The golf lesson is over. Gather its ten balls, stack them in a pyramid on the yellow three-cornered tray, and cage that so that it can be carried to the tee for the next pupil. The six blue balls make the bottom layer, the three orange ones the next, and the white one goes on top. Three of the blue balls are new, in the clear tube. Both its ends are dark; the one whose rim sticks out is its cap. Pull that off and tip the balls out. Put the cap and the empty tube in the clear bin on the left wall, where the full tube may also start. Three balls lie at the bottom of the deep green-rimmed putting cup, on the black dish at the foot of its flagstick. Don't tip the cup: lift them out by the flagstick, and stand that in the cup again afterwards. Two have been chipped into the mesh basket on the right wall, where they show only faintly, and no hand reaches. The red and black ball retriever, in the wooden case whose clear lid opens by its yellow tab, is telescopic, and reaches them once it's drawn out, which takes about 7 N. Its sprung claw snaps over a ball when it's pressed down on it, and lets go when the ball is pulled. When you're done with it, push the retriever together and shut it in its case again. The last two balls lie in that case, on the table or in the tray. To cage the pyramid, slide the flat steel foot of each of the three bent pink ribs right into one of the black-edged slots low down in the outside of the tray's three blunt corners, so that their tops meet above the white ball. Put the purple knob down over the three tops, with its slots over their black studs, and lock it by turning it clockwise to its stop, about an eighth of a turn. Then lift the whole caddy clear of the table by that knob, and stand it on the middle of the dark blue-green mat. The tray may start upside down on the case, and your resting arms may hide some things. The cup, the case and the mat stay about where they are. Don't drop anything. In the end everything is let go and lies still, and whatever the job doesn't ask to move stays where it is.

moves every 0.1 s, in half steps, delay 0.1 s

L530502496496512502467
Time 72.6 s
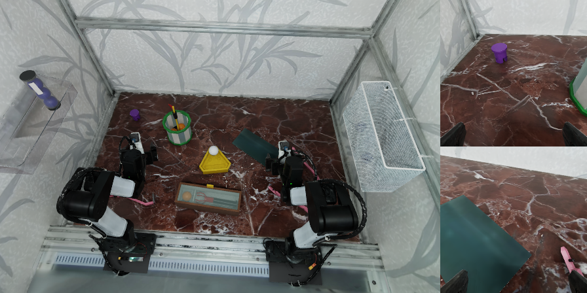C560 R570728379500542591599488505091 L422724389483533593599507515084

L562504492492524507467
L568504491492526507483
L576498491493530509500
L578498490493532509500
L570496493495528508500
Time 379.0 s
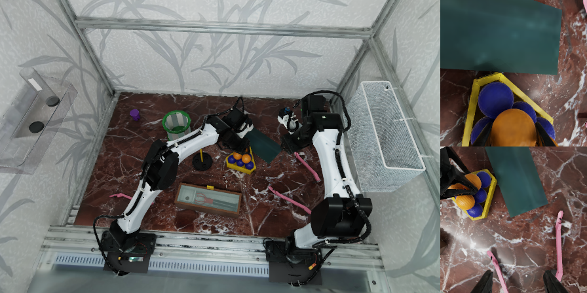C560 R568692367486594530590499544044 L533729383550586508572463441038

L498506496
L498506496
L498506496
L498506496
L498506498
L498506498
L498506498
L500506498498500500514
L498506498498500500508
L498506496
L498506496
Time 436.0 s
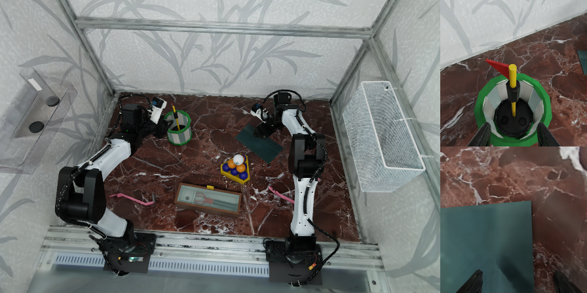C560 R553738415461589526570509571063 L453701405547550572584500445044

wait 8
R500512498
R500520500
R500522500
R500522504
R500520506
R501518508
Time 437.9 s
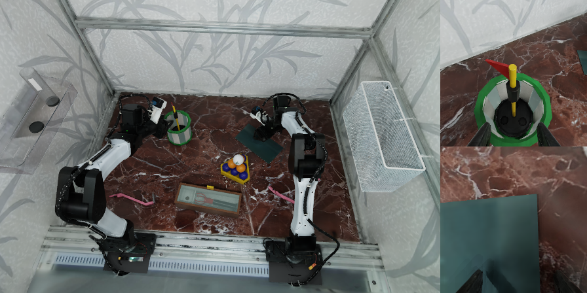C560 R552742413461588526569510571063 L453701405547550572584500445044

R489510485
R487510481
R486510479
R486510477
R486510477
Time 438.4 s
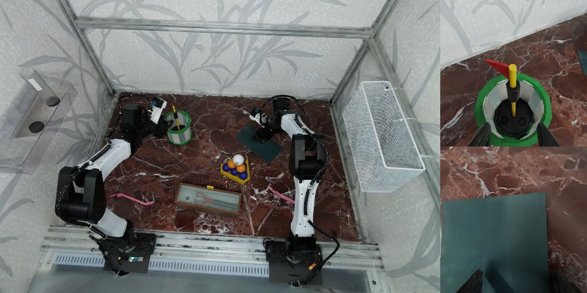C560 R551742411461588527569509572063 L453701405547550572584500445044

R486510475
R486510477
R489510483
R491510485
R491510483
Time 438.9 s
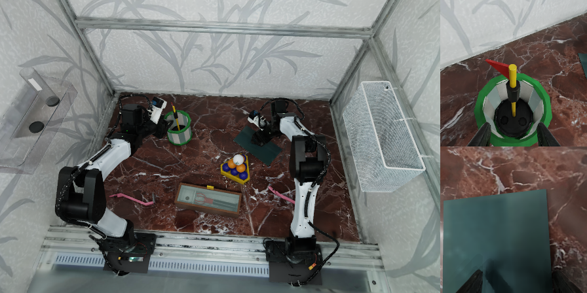C560 R549742408460588527569509572063 L453701405547550572584500445044

R491510483
R491510481
R491510481
R493510484
R495510488
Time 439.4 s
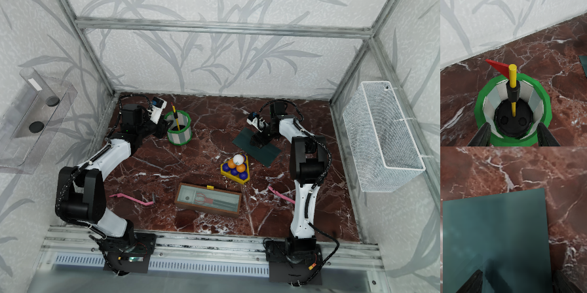C560 R548742405460588527569509572063 L453701405547550572584500445044

R497510492
R500510494
R500510494
R500510494
R500510494
R500510494
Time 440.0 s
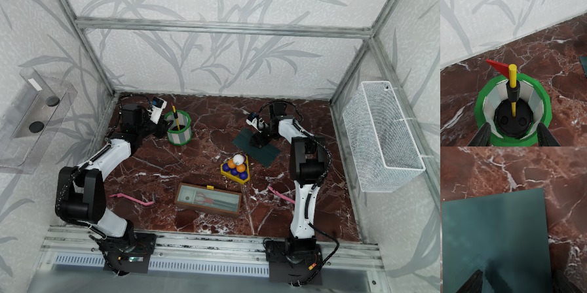C560 R547742405461588527569509571063 L453701405547550572584500445044

R500508494
R500508494
R500508494
R500508494
R500508494
R500508494
R500508494
R502490496
R502474498
R504438498
R506404498496500500500
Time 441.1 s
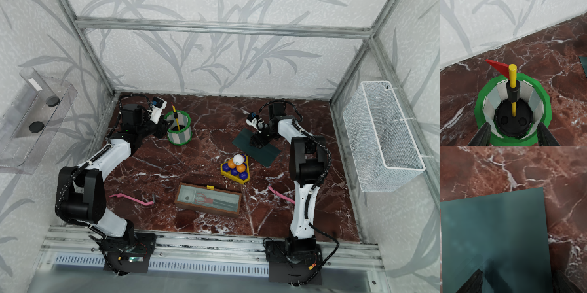C560 R547742403461589524569511571063 L453701405547550572584500445044

R531400490496504494500
R555404486497510488500
R571418479497512484500
R584432476495514480500
R594442475494516478500
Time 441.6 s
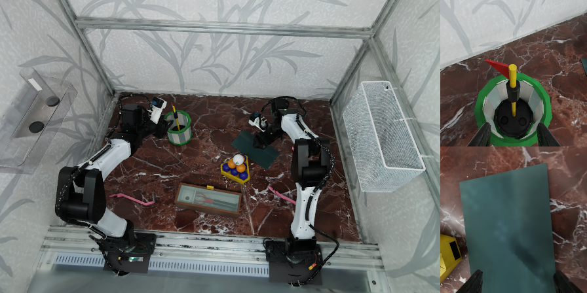C560 R555734394469594511574516565063 L453701405547550572584500445044

R594446473496516478500
R594446471496514476500
R594448467494514476500
R593456461492514476500
R593460457490514477500
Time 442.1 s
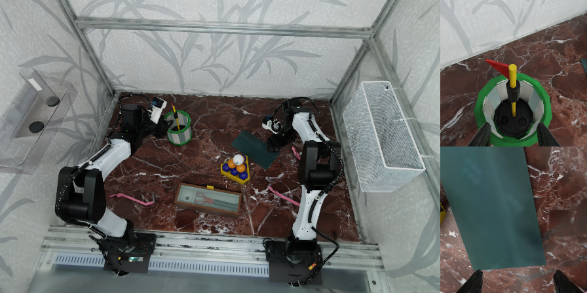C560 R570731385482598502582514556063 L453701405547550572584500445044

R595462455490514475500
R593460455490514475500
R595460455490514475500
R595460453488514475500
R591462455488512477500
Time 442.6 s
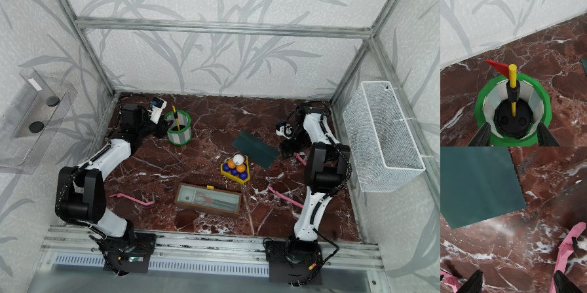C560 R583729375494599491587510548063 L453701405547550572584500445044

R570464469495508480500
R560464476497508482500
R555466480499506484500
R553466482499506486500
R551466484501506488500
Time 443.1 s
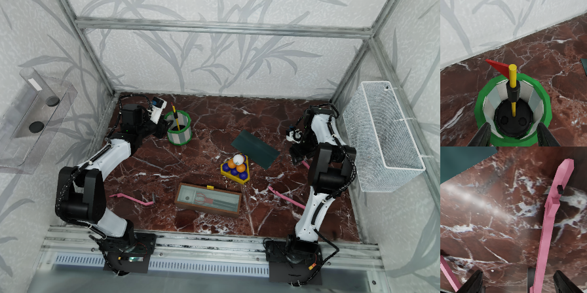C560 R593728369502598481590506543063 L453701405547550572584500445044

R545466489503506488500
R539468491503504490500
R536468493505504490500
R536468493505504492500
R536468493505504492500
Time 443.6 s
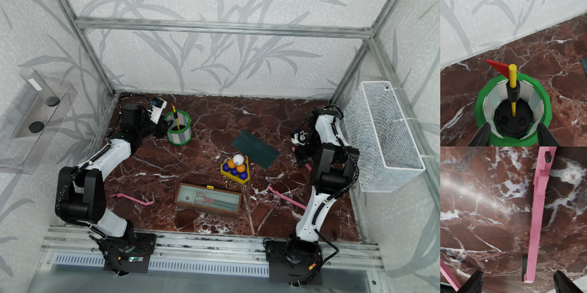C560 R597728365505597478591504541063 L453701405547550572584500445044

R534468496505504492500
R530468498505504492500
R524470502508502493500
R520470505508502493500
R521470507510502495500
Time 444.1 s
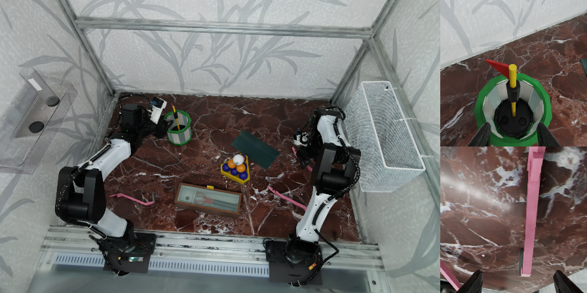C560 R598727364507597476592504540063 L453701405547550572584500445044

R521470507510502495500
R519472507510502495500
R517474509510502495500
R511480509508500497500
R507488510
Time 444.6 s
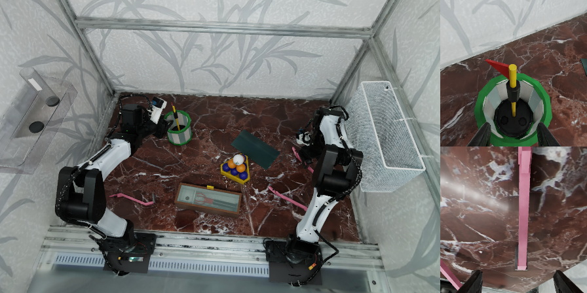C560 R600724364508597478592501538063 L453701405547550572584500445044

R505494508
R502498504
hold
hold
hold
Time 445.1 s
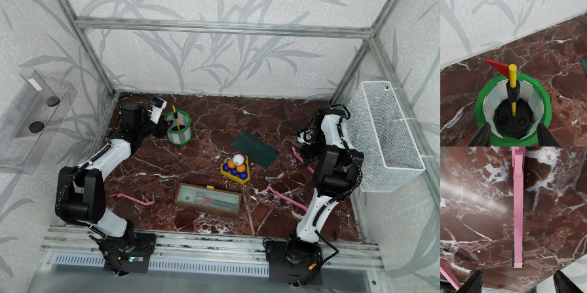C560 R601724365508597479592500538063 L453701405547550572584500445044

R502522496500500500495
R505538492500498500495
R507550489500498500490
R507552491500498500490
R506540500504498498490
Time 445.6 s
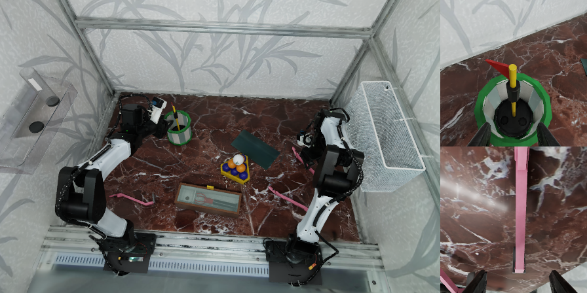C560 R602728362508597478592501539051 L453701405547550572584500445044

R504536502504500498490
R504534500504500498490
R504532500502500498490
R504530498502500498492
R504530498502500500495
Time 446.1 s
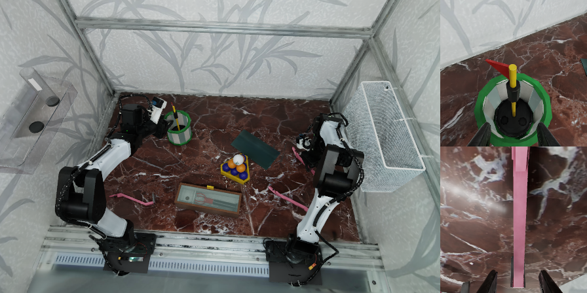C560 R602732362509597479592500539033 L453701405547550572584500445044

R502532496
R502528496
R500522498
R498518498
R498518498
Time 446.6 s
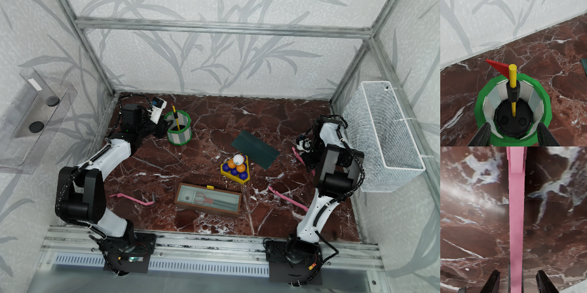C560 R603734362509598480592500539032 L453701405547550572584500445044

R498516496
R498516496
R498514496
R498510498
R500508500
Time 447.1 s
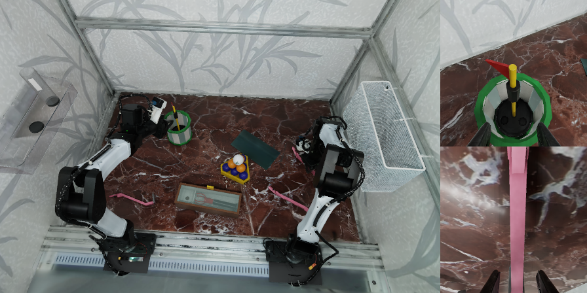C560 R603736362509598480592500539032 L453701405547550572584500445044

R500506500
R500504498
R500504498
R500504498
R500504498
R500504498
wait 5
